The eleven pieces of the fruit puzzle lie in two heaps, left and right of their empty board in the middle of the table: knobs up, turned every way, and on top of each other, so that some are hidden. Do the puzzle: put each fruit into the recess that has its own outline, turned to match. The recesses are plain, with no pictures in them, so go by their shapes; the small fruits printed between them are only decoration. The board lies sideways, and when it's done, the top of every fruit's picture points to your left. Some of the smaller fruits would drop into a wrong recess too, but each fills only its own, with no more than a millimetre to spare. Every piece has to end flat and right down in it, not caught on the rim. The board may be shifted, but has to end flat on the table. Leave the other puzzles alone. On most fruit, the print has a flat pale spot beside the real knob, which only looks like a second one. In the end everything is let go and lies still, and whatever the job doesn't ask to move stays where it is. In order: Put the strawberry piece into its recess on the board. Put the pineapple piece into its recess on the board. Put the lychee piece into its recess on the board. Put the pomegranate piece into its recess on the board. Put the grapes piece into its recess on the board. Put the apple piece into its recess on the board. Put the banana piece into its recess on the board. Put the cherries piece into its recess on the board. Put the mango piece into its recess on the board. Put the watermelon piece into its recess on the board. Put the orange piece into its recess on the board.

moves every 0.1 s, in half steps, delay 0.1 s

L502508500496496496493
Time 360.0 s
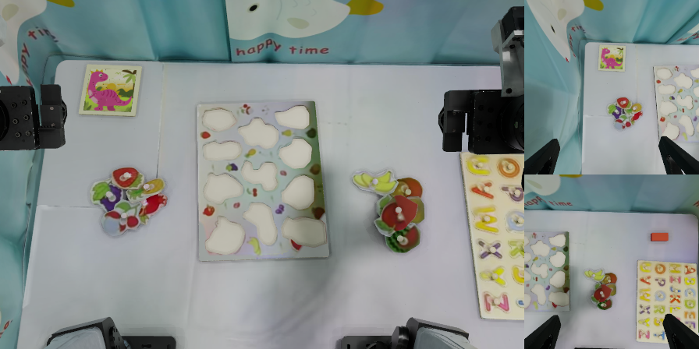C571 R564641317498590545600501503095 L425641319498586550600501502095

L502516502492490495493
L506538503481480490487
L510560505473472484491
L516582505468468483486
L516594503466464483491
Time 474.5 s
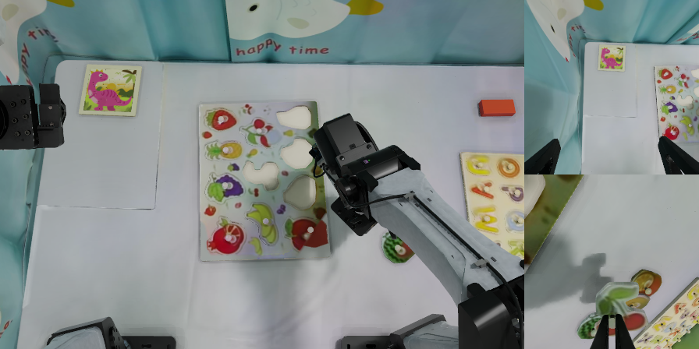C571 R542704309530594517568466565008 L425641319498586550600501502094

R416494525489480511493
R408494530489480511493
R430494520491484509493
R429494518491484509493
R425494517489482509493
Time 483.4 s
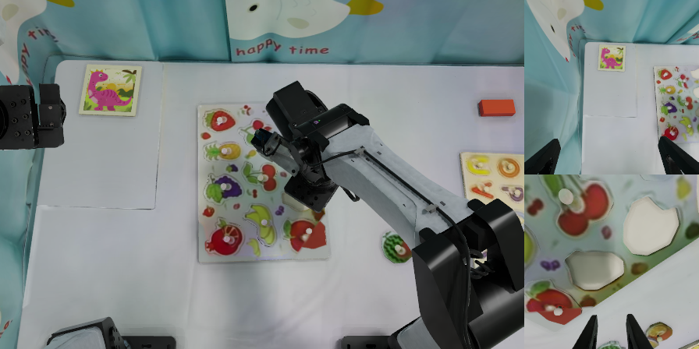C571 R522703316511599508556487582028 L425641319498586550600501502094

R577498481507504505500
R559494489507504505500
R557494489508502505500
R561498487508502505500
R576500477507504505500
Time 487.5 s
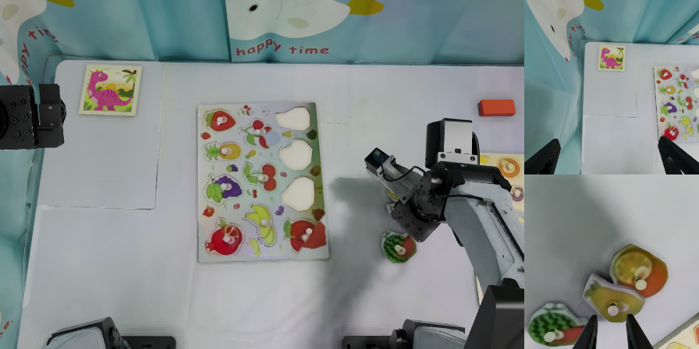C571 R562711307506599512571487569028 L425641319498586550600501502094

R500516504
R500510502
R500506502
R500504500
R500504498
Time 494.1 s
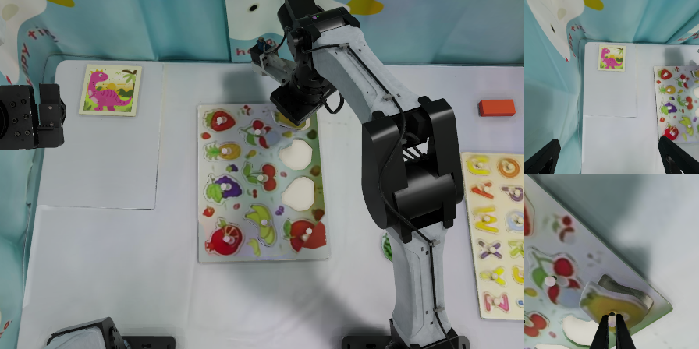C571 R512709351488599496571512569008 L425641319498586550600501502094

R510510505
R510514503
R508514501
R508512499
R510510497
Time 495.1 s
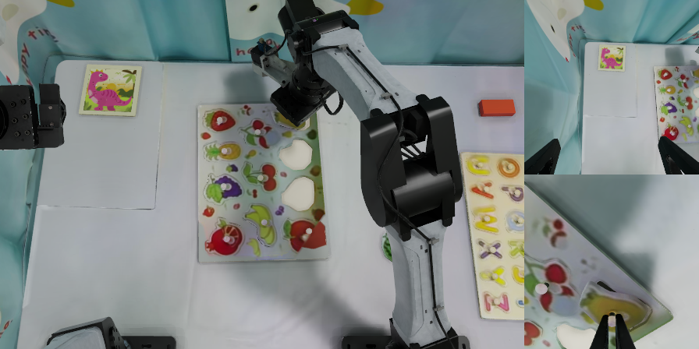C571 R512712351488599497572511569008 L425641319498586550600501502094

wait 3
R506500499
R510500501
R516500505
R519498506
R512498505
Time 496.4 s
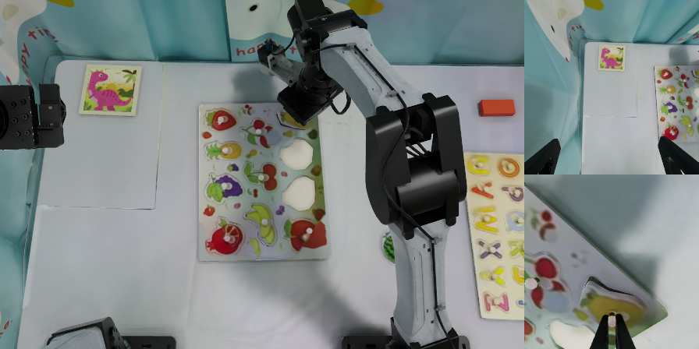C571 R515712352487599496572512569010 L425641319498586550600501502094

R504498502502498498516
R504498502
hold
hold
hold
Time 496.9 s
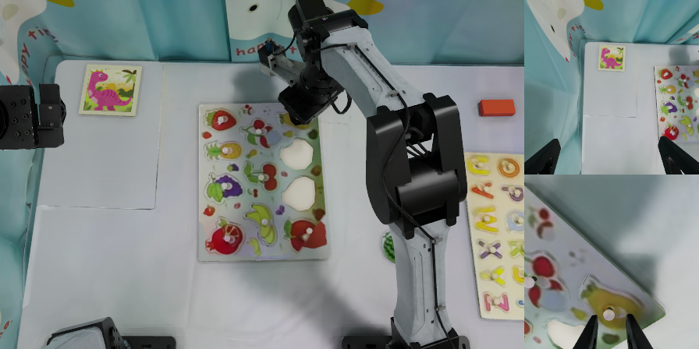C571 R515712352487599496571512569028 L425641319498586550600501502094

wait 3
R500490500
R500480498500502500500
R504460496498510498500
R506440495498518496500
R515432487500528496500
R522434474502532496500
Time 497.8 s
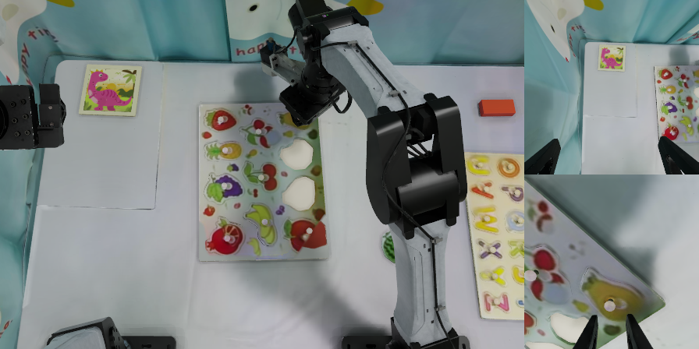C571 R516710351489599494574512567028 L425641319498586550600501502094

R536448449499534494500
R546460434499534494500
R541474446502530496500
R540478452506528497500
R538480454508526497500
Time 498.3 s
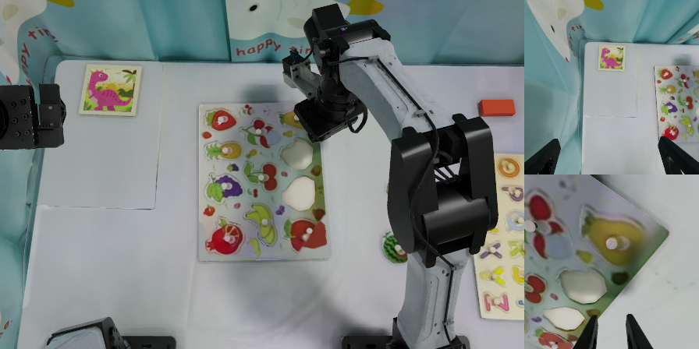C571 R523705339493599492584510553028 L425641319498586550600501502094

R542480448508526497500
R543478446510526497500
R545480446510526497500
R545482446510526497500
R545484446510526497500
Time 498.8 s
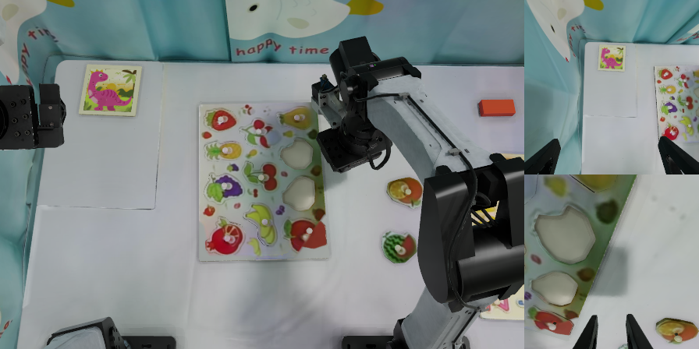C571 R533704324495600492591508540028 L425641319498586550600501502094

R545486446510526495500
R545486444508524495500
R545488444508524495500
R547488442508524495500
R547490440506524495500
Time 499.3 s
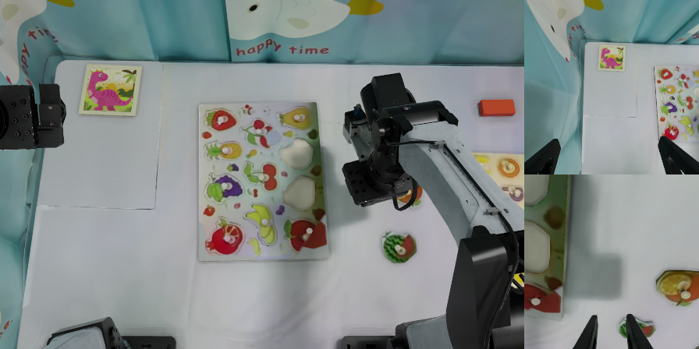C571 R542703310496600494596505527028 L425641319498586550600501502094

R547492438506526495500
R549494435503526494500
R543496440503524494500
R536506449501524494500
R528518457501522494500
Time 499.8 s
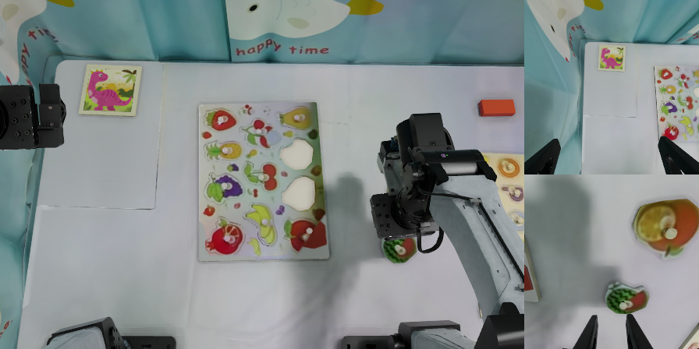C571 R551703297498600496599502513028 L425641319498586550600501502094

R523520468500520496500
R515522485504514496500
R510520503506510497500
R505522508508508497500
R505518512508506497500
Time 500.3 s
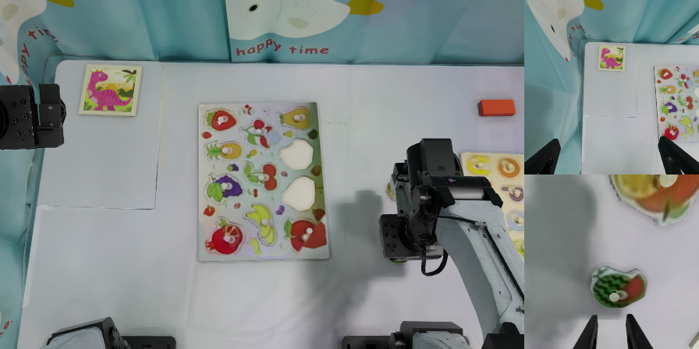C571 R554708290500600494600500504028 L425641319498586550600501502094

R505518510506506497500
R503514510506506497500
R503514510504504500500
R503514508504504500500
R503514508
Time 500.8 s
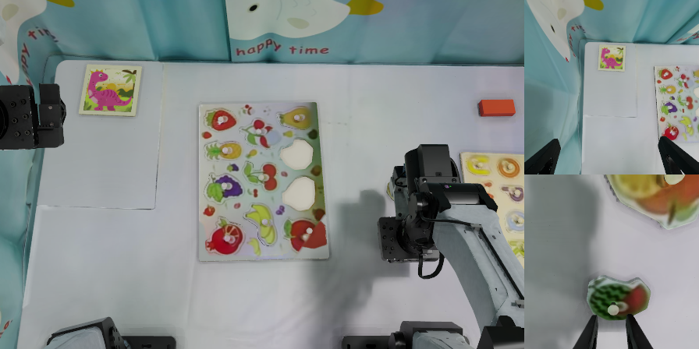C571 R555712290500600496600500503028 L425641319498586550600501502094

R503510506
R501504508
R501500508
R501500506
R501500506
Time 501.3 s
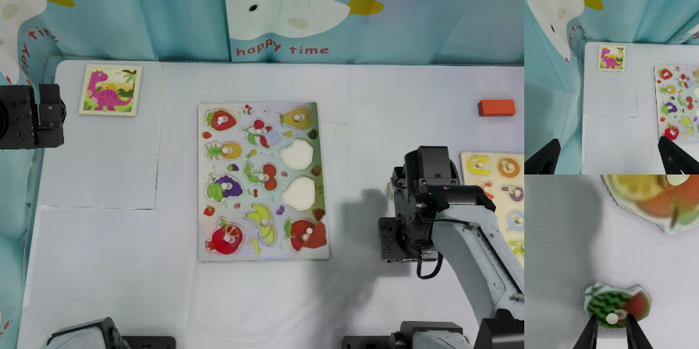C571 R555713291500600496600500503028 L425641319498586550600501502094

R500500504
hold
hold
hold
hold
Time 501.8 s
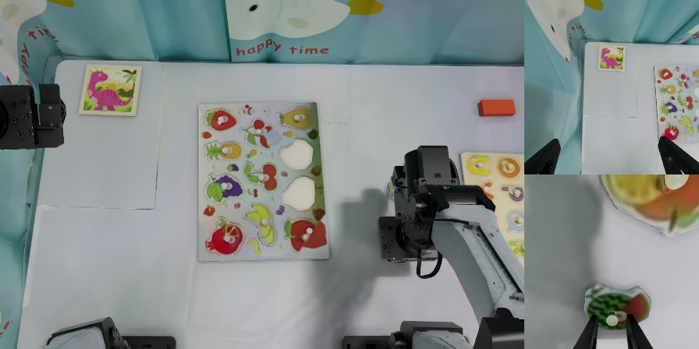C571 R555714291500600497600500502028 L425641319498586550600501502094

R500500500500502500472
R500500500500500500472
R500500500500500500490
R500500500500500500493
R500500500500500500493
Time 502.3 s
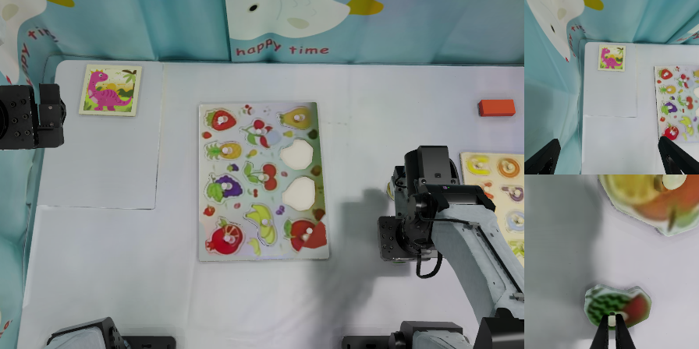C571 R555714291500600497600500502008 L425641319498586550600501502094

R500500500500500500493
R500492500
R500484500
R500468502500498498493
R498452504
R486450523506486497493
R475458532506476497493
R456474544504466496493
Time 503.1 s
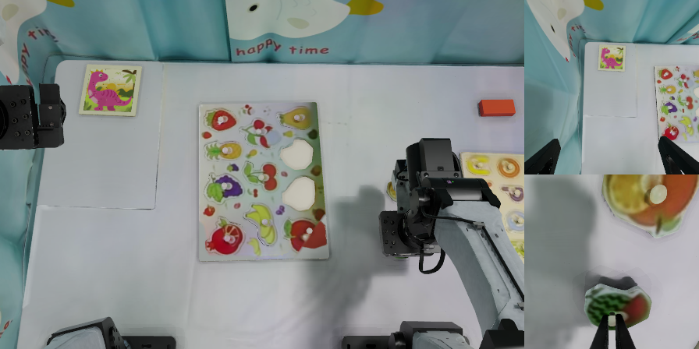C571 R554709293501600498600499504008 L425641319498586550600501502094

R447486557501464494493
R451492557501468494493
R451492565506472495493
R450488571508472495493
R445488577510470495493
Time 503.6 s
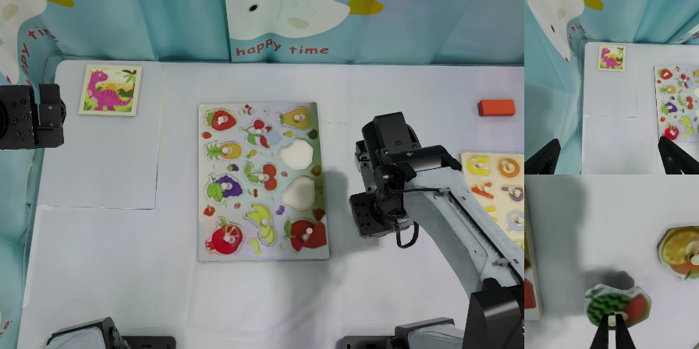C571 R544707302504600498597496524008 L425641319498586550600501502094

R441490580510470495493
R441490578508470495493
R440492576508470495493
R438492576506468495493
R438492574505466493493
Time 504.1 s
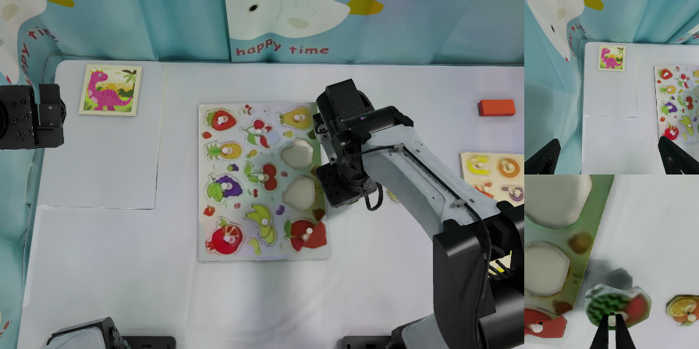C571 R533707316507600502591493541008 L425641319498586550600501502094

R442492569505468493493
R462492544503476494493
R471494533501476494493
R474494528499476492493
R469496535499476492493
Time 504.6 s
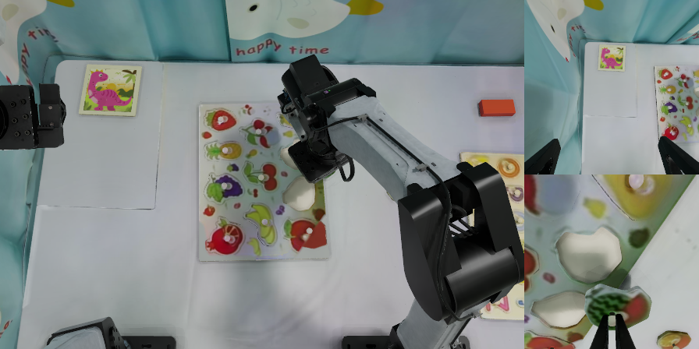C571 R523707327509599506583489554008 L425641319498586550600501502094

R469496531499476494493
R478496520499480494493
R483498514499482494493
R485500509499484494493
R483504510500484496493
